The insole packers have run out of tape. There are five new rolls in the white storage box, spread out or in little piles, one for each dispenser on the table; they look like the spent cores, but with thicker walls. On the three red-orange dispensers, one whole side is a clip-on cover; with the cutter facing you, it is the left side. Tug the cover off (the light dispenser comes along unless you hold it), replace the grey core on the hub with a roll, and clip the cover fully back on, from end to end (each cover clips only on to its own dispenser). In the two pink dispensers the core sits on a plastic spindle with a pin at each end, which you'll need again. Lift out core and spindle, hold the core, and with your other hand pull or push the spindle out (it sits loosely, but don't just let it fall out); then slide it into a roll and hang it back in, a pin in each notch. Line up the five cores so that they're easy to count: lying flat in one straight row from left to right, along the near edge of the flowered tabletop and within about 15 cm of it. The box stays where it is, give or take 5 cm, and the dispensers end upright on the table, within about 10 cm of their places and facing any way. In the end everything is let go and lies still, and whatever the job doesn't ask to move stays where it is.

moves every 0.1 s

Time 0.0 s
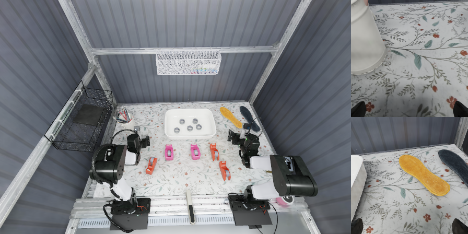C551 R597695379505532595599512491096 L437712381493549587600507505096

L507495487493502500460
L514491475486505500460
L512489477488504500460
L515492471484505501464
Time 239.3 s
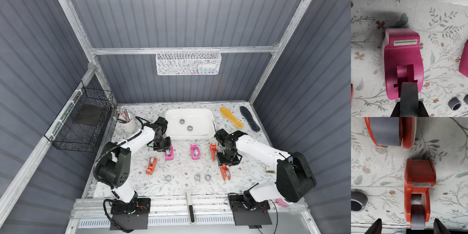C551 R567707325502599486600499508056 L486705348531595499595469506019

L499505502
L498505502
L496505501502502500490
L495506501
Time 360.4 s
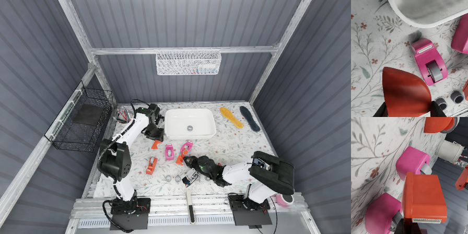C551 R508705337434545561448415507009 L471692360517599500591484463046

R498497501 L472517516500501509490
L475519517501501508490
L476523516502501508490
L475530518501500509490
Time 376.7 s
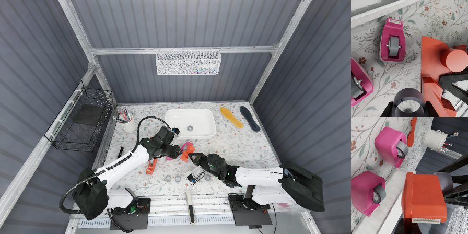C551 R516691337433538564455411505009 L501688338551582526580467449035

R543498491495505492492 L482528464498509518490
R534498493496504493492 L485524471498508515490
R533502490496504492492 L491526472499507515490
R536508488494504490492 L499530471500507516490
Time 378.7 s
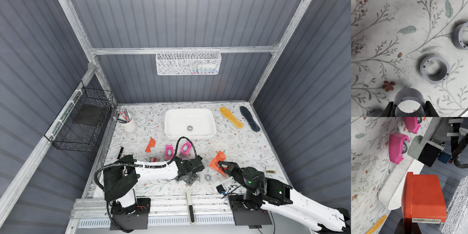C551 R551680321445542572453413515009 L517714314523595520571498429035

R504505501499502497492 L490523497500499506490
R502503501 L490520497499499506490
R501502500 L490519497499500506490
L490517497499500506490
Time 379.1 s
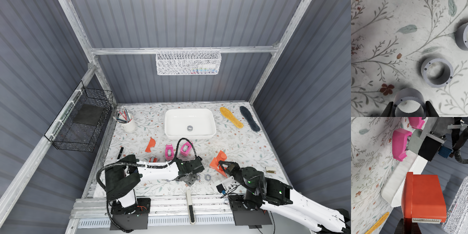C551 R552681321448543574452414517009 L517716314523595520571498429035

L489519497499500506490
L488520496499500506490
L488518496499500507490
L489516497499500507490
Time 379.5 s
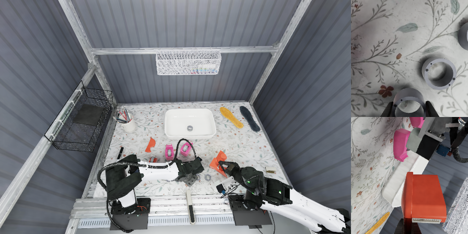C551 R552682321448544573452414517009 L517718314523595520571498429035

L490514497499500506490
L490513497499500506490
L490513497499500506490
L490512497499500506490
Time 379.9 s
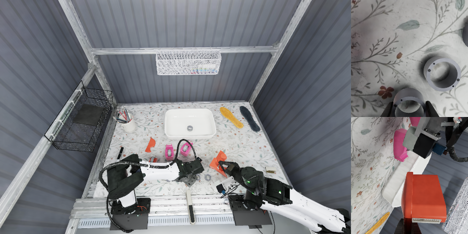C551 R552682321448544573452414517009 L516720313521596520571500429035

L491508497499500505490
L494504498
L496501499
L497501499
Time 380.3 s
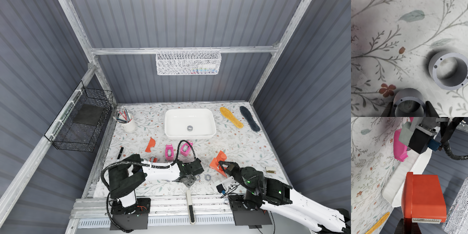C551 R552682321448544573452414517009 L514721313518596520571501429035

hold
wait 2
L499500500500500500514
L499500500500500500512
L499500499500500500511
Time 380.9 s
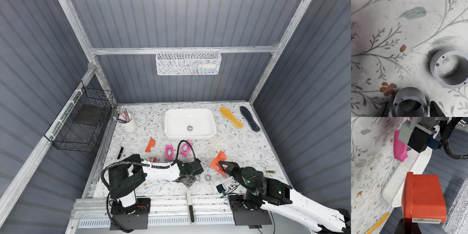C551 R552682321448544573452414517009 L514721313517597519571502429045

hold
L502499501
L502499501
L502488501
L502478502
L502468503
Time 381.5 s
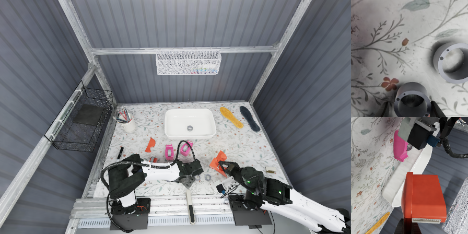C551 R552682321448544573452414517009 L512721312515597519571503429045

L506459505501499497500
L508448519503502495500
L506443532503504494500
L504449541503506495500
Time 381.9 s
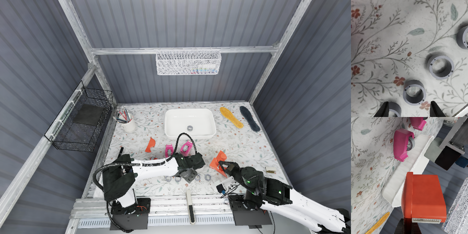C551 R552682321448544573452414517009 L515707318519596521571502429045

L503458542503507495500
L503468537502510496500
L505475536502511496500
L508479540502511495500
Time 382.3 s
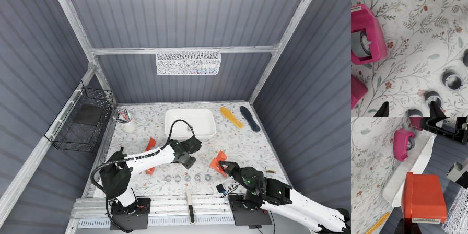C551 R552682321448544573452414517009 L515698332523594524568502427045

L510484542502510495500
L509489528501509496500
L510489528501509496500
L511488532501509495500
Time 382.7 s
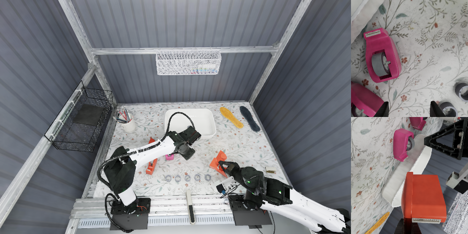C551 R552681321448544573452414517009 L515696343526594524564502423045

L513487542502509493500
L509490533502507494500
L510491532502508494500
L513491535502509494500
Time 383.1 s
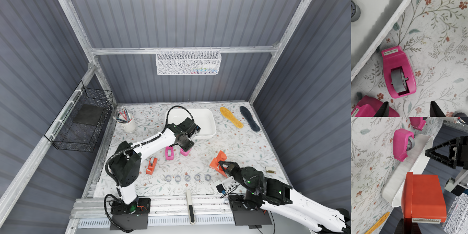C551 R552681321448544573452414517009 L516695353529593524561502421045

L515489544503509493500
L510491534502507494500
L508494532502507494500
L511495534502508494500
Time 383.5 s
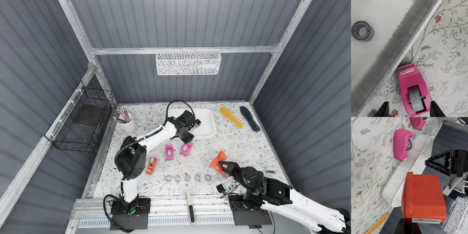C551 R552681321448544573452414517009 L518694365532591525558502418045

L513495543502508493500
L509495534502507494500
L507498533502507494500
L509499533502508494500
